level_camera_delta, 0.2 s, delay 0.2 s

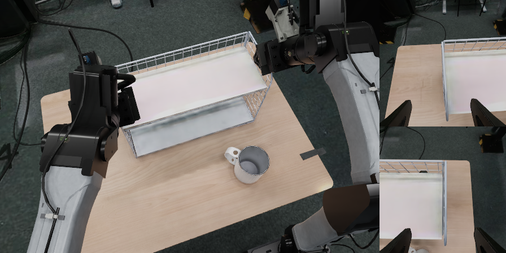R 197 519 449, -20 79 58, 94 -1 34, 77. L -178 516 313, -21 68 70, 96 0 28, 77. Camera 812, 0 90 44, 100 0 0

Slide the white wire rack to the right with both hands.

R496520526502501503499 L496527531503495501499
